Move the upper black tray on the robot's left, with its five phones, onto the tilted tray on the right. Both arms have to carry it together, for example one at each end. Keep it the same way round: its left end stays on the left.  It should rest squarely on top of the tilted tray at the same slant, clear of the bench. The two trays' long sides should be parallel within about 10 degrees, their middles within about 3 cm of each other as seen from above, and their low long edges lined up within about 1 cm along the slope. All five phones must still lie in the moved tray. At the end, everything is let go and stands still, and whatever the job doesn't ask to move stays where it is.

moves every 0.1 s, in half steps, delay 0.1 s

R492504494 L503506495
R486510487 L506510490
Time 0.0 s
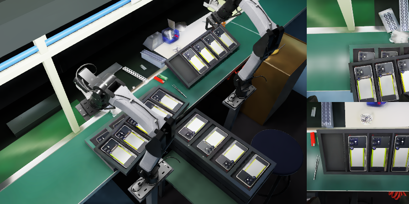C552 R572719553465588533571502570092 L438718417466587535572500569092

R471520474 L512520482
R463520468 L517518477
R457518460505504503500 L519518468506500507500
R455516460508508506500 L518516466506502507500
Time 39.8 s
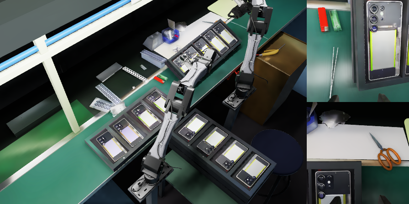C552 R616754628447567552570499572044 L546770513476577559575477561045

R500510502
R500510502
R500510500
R500508502
R500508500
R500508502
R500508502
R500508502
R500508502
R500508502
R500506502
R500504502
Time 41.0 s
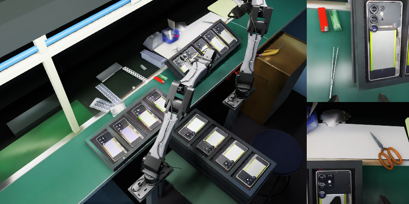C552 R616755628447568552570500572044 L546770513476577559575477561045

R500504502
R500502502
hold
hold
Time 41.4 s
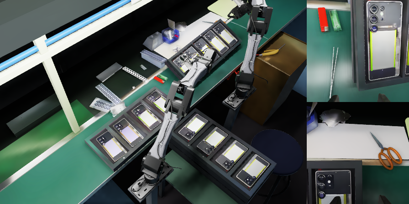C552 R616755628447567552570499572044 L546770513476577559575477561045

hold
hold
hold
hold
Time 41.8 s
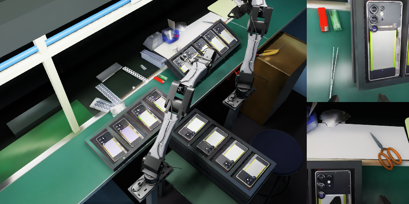C552 R616755628447567552570499572044 L546770513476577559575477561045

hold
hold
hold
hold
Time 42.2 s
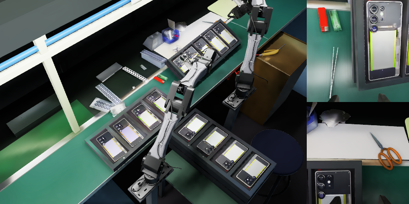C552 R616755628447567552570499572044 L546770513476577559575477561045

hold
hold
hold
hold
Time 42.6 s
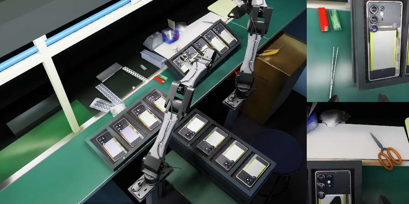C552 R616755628447567552570499572044 L546770513476577559575477561045

done
